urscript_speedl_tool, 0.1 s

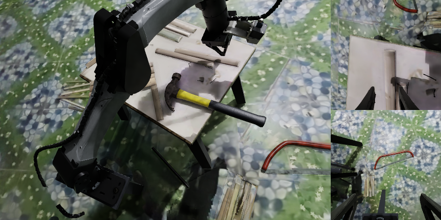R 411 247 75, 17 89 43, 92 1 -38, 93. L 92 485 420, 25 97 -1, -42 10 -90, 36. Camera 547, -16 89 42, 98 17 0

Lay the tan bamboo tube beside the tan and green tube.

speedl(in_tool([0.000, 0.000, 0.000, 0.00, 0.00, 0.00]), a=5) # right
rq_move(0) # right
speedl(in_tool([-0.019, 0.003, 0.122, -0.16, -0.07, -0.19]), a=5) # left
rq_move(156) # left
